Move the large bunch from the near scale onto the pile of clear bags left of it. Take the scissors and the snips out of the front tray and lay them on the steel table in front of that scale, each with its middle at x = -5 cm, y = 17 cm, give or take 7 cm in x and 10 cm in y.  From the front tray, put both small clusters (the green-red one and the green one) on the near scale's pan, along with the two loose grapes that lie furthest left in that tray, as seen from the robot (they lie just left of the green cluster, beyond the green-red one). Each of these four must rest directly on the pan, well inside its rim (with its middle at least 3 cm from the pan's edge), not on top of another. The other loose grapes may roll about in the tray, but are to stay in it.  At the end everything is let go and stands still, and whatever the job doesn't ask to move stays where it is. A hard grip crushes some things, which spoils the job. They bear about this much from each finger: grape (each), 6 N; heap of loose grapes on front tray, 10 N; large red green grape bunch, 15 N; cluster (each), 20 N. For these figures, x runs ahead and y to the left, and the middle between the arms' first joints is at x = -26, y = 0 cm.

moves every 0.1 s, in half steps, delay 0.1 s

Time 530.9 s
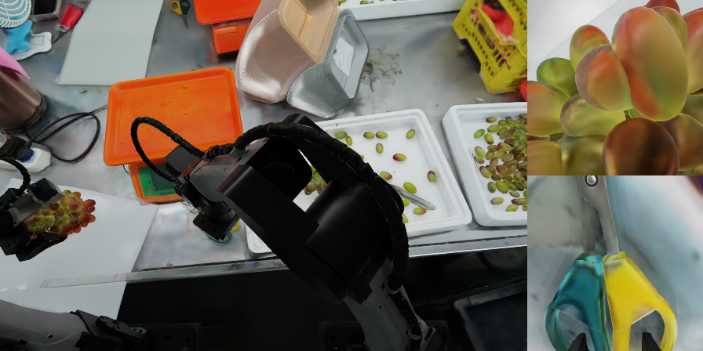C564 R469662296493600494556509582036 L376653298521592533565512425093

R495498502
hold
hold
hold
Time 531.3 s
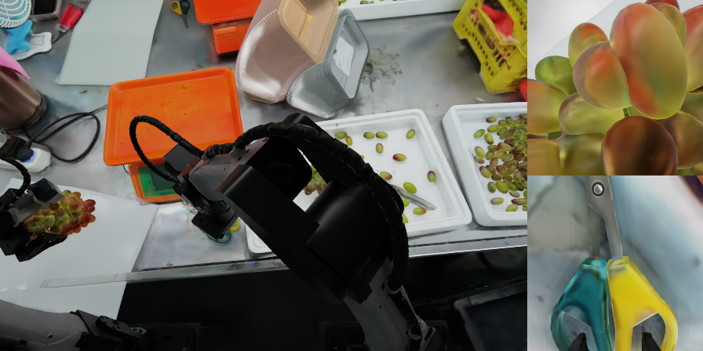C564 R468662296492600494556509582036 L376653298520592532565512425093

R502482501 L499496497
R500466500 L497490496
R500438500 L497484494
R499410502 L498478492
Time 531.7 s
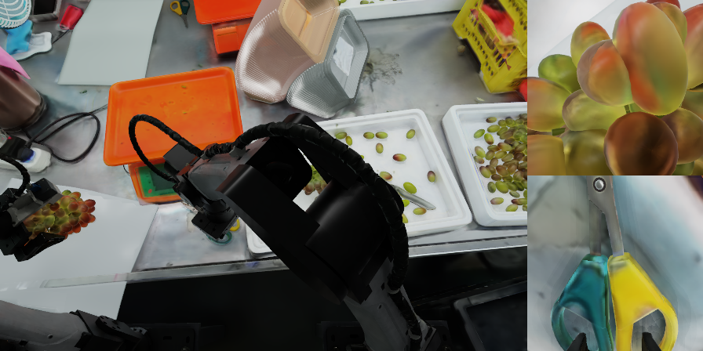C564 R469661296494600493556509582036 L376652298520593532564513425093

R498416504 L498482492
R506408506504502505500 L494478490
R520408502504506502500 L491474491
R526420498 L490474493
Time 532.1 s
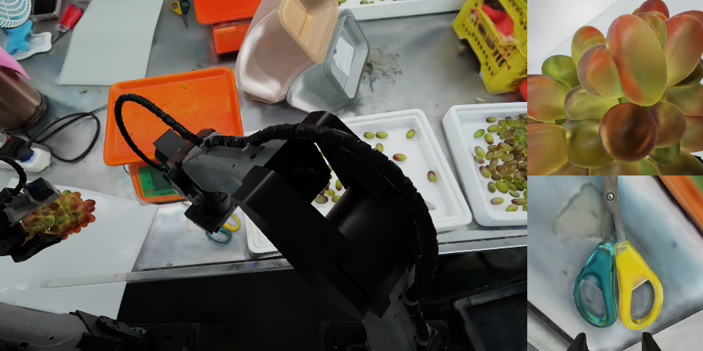C564 R469650296493600494556509582036 L376650296520593532565512425093

R546428507502512501500 L489472492
R567442511503518499500 L489472492
R580454511501520498500 L490472490
R593470505500522496500 L490470490
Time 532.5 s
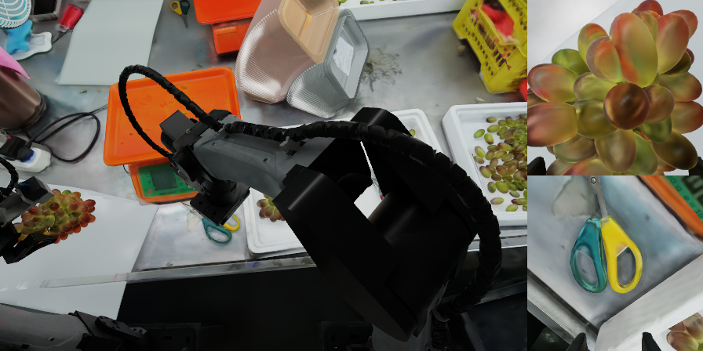C564 R474642298492600495560509579036 L375647296520593532565512425093

R594480503502522496500 L491470491
R596488504503522495500 L491470491
R595486508505524496500 L491472491
R593486514506522497500 L491470491
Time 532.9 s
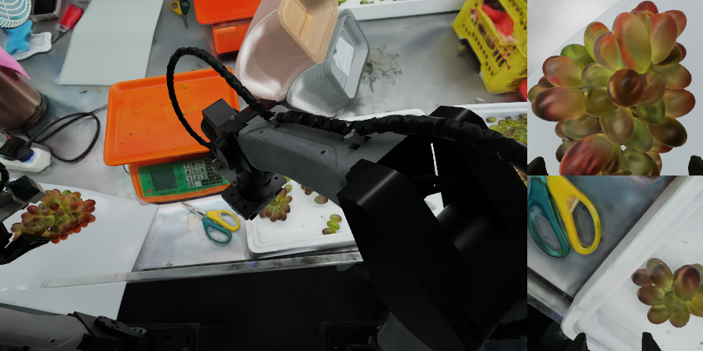C564 R490640299493600493571509569036 L374643294520593532565512425093

R595486513506522497500 L491470491
R595488513507522495500 L491470491
R595490513507522495500 L492468489
R594490512507520495500 L492470489
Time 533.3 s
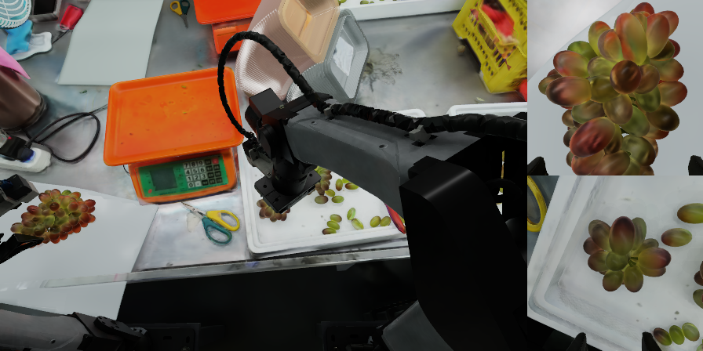C564 R505639301494600494581508559036 L373640293520593532565512425093

R594490512506520494500 L494466490
R594490512506520494500 L496466491
R595492508506518494500 L498464492
R596496504504518493500 L504464493
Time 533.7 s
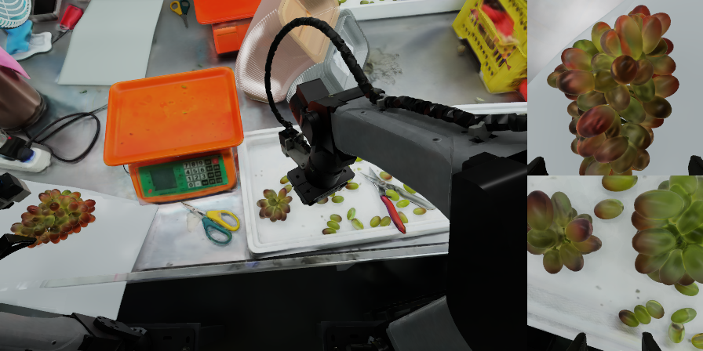C564 R520638305494600496588507547036 L373636293520593532565512425093

R597498502504518493500 L506464494
R593498505505518491500 L509466496
R594502503505518491500 L510468499
R595502506505518491500 L512472502
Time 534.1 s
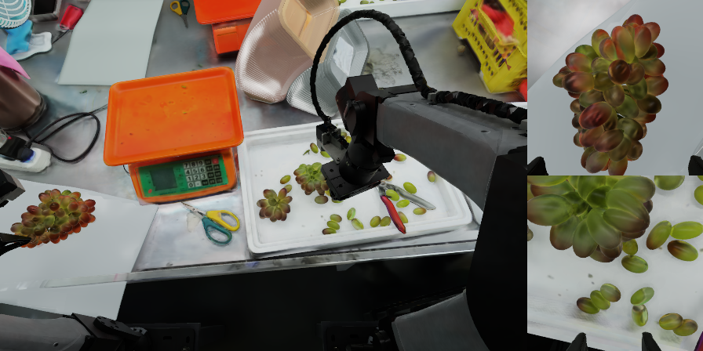C564 R533639306495600496593506537036 L374632292520593532565512425093

R589504507505518491500 L513474505
R562502504504512493500 L510480503
R552506505504508493500 L509484505
R547508505503508495500 L511486506
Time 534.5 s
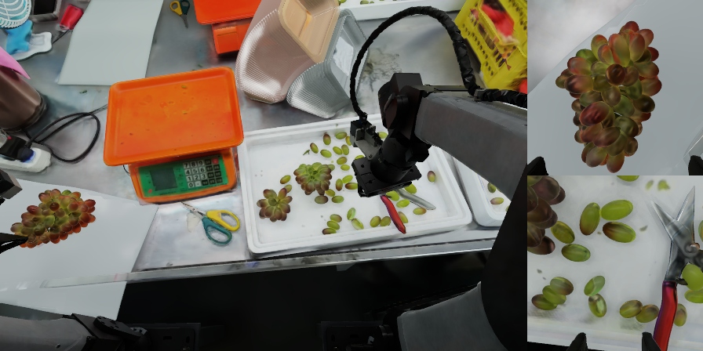C564 R545639307497600498596503527036 L375629291519593533565513425093

R549510506503508495500 L512486507
R547510505501510494500 L511486506
R537506507503506495500 L511488506
R530504507503504495500 L510490503
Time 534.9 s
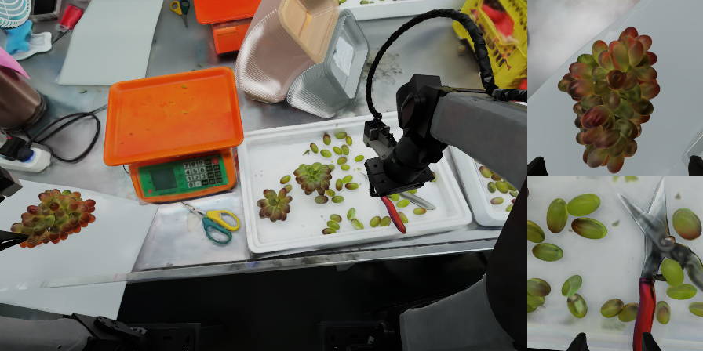C564 R551641307498600497597503523036 L376628292519593533564513425093

R527502508503504495500 L510492503
R527502510503504495500 L510492503
R527500510503504495500 L512492504
R529500509504504493500 L512492504
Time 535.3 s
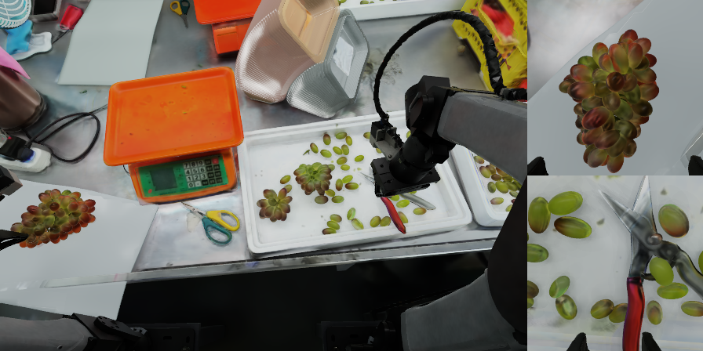C564 R555642307498600497598503520036 L377627292519593533565514425093

R525500509504504493500 L512494504
R519500508503504495500 L508496502
R514498508503502495500 L508498502
R512498507503502495500 L509498500
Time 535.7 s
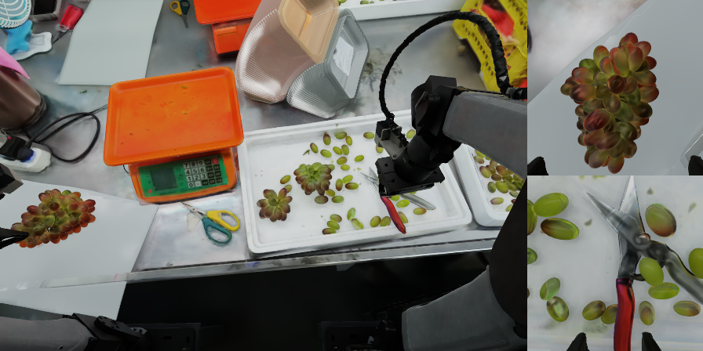C564 R557642308498600497598502519036 L377626293519593533564514425093

R511496506503502495500 L506498501
R512498504 L506498501
R509498505
R507498504
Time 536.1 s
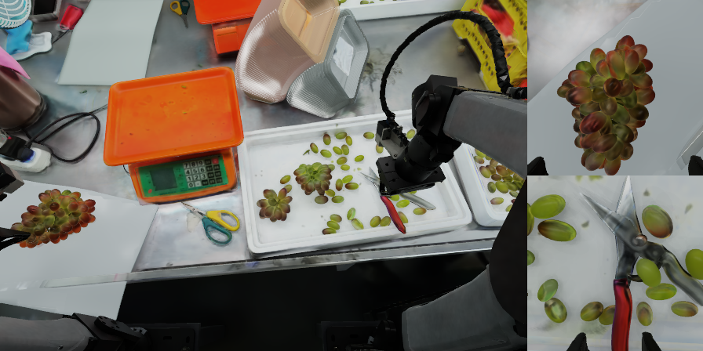C564 R557642308499600498598501519036 L378626293520593532565512425093

R504498502
L496498503
L496498503
L496498503
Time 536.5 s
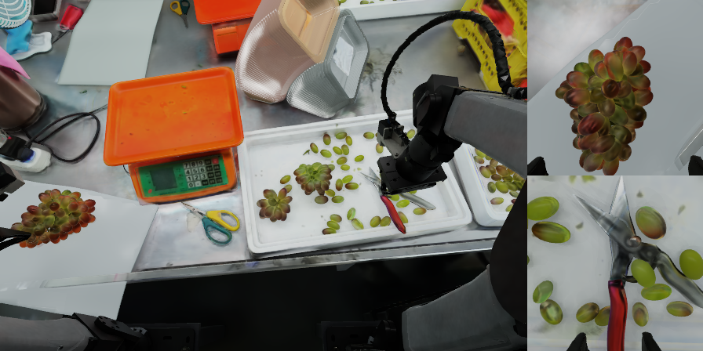C564 R558642308500600498598500519036 L379626293520593532565512425093

hold
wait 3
R502508492
R507518483502498501500
R507536479
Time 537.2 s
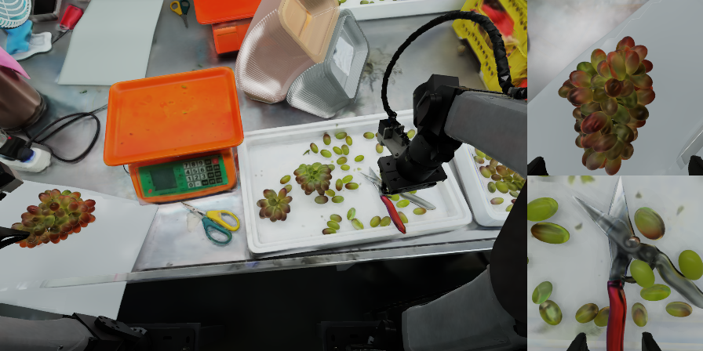C564 R558642308500600499598500518036 L378626293520593532565512425093

R504548475
R501536485
R500536496
R499538497
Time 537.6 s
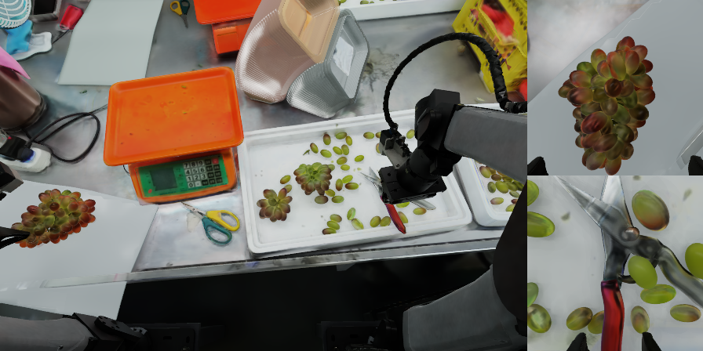C564 R559647306501600500598499517036 L378626293520593532565512425093

R498544492
R496544486495496502500
R496540486495496502500
R497534489
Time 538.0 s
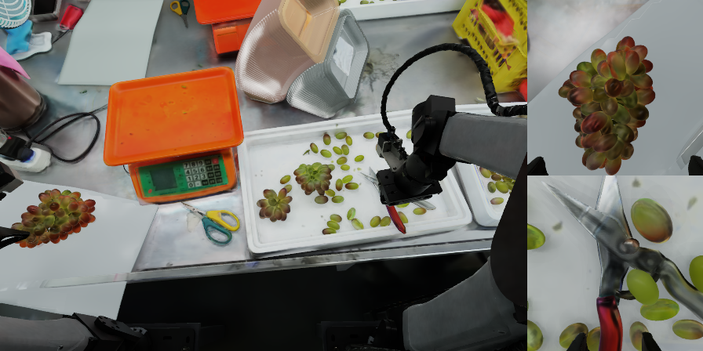C564 R560651307501600501598499518036 L378626293520593532565512425093

R498534487
R496534486
R495532484495496502500
R495526484495496502500
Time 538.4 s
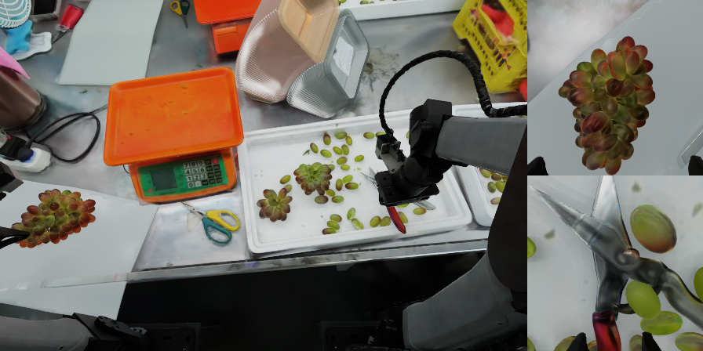C564 R560654307501600501598499518036 L378626293520593532565512425093

R495520484495496502500
R495518484495498502500
R494518481493498501500
R496516482493498501500
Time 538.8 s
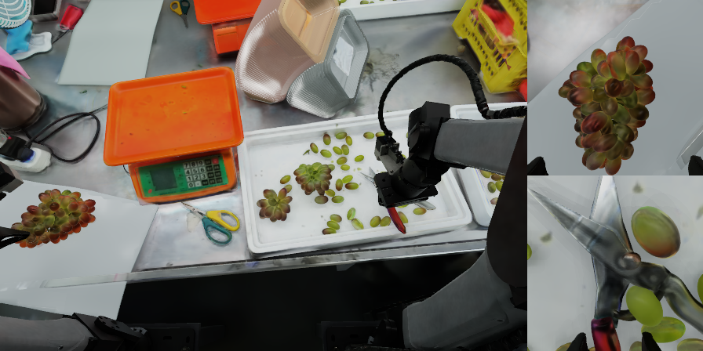C564 R560655306501600501598499518036 L378626293520593532565512425093

R497508489
R497502496
hold
hold
